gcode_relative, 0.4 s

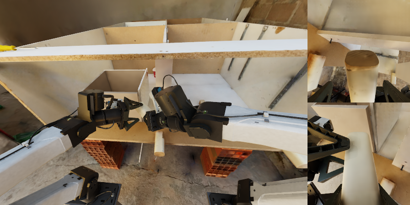R 222 57 234, 57 61 -56, 56 -78 -28, 47. L 251 113 235, 57 -74 -34, 23 -25 94, 80. Camera -84 2 565, 77 9 -63, 9 -100 -4

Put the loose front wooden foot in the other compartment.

T1 G91 G1 X-4.8 Y-71.6 Z-6.1 A-3.7 B0.3 C-2.0 S1.3
T2 G91 G1 X-19.5 Y32.1 Z13.4 A-0.5 B0.2 C1.8 S80.2
